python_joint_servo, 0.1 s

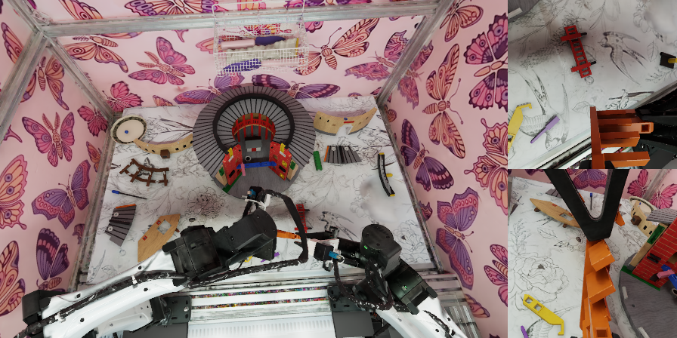R joints 29 23 20 -19 -36 -34, 144 -109 208, 38 88 -30, 90 -27 33, 18. L joints -68 80 76 -48 -6 -51, 154 -34 246, 31 -54 -78, -33 -83 44, 6. Camera 25 7 869, 44 -2 -90, -6 -100 -1
right.servo_j([0.511, 0.395, 0.353, -0.324, -0.624, -0.588])
right.gripper.move(0.018)
left.servo_j([-1.191, 1.401, 1.333, -0.832, -0.096, -0.890])
left.gripper.move(0.006)

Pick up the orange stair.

right.servo_j([0.514, 0.402, 0.352, -0.342, -0.612, -0.586])
left.servo_j([-1.195, 1.410, 1.340, -0.821, -0.071, -0.872])
left.gripper.move(0.000)
